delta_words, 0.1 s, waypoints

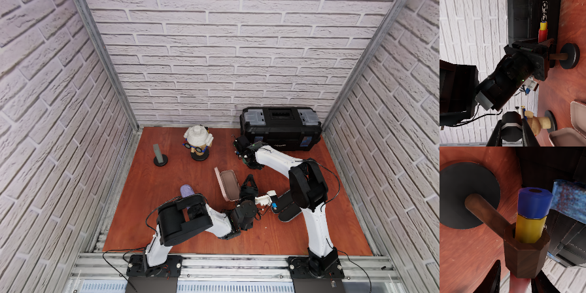R 233 810 580, 53 67 52, 20 -69 70, 33. L 137 724 408, 19 0 98, 0 100 0, 20. Camera 900, 1 78 62, 100 -2 0

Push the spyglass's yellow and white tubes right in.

R left 1 up 3 tipleft 1 close 1 L left 1 up 1 away 2 ccw 1 close 14
